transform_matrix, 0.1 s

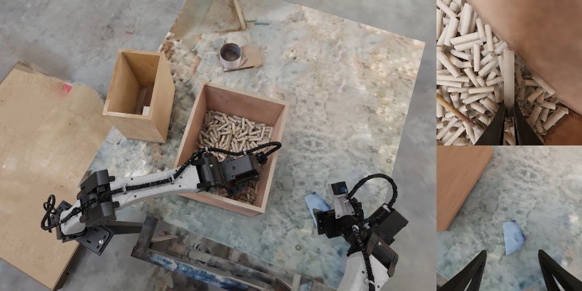R 427 -345 116, 39 32 -86, 67 -74 2, 81. L 384 -72 88, 30 -23 -92, -52 -85 5, 13. Camera 219 -90 942, 25 14 -96, 50 -87 0
right matrix: 0.631 0.671 0.388 0.427 0.588 -0.741 0.325 -0.345 0.506 0.023 -0.862 0.116; gripper: 0.081
left matrix: 0.801 -0.517 0.303 0.384 -0.462 -0.855 -0.235 -0.072 0.381 0.048 -0.924 0.088; gripper: 0.013

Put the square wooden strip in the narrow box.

right matrix: 0.632 0.671 0.388 0.427 0.588 -0.741 0.325 -0.345 0.505 0.022 -0.863 0.116; gripper: 0.082
left matrix: 0.821 -0.491 0.291 0.382 -0.414 -0.863 -0.289 -0.063 0.393 0.117 -0.912 0.125; gripper: 0.000
